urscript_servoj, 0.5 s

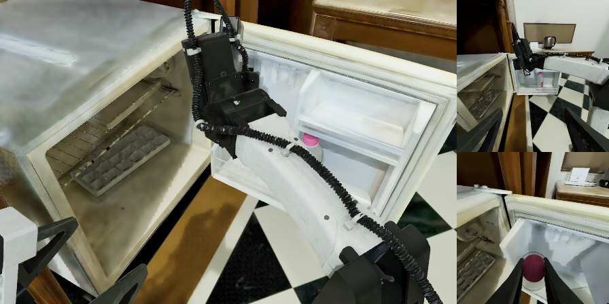R joints 38 103 109 -28 40 11, 460 62 404, 96 -6 -28, -4 -100 5, 30. L joints -24 18 84 -68 1 0, 52 141 454, 91 -42 -4, -42 -91 0, 91. Camera -99 -4 744, 72 11 -69, 14 -99 0
servoj([0.6715, 1.7937, 1.9067, -0.4896, 0.6940, 0.1949]) # right
rq_move(175) # right
servoj([-0.4185, 0.3158, 1.4604, -1.1817, 0.0117, -0.0018]) # left
rq_move(7) # left

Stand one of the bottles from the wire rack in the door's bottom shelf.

servoj([0.6643, 1.8661, 1.9874, -0.5745, 0.7476, 0.2518]) # right
rq_move(205) # right
rq_move(6) # left
